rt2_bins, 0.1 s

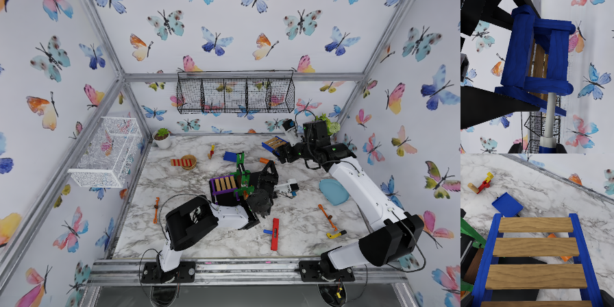R 394 -149 283, 65 39 -65, 51 -86 -1, 83. L 327 -93 262, 95 -26 18, 18 -1 -98, 25. Camera -117 68 881, 63 0 -78, -1 -100 0

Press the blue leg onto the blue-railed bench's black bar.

0 128 128 127 127 128 130 143 127 129 128 128 128 129 184
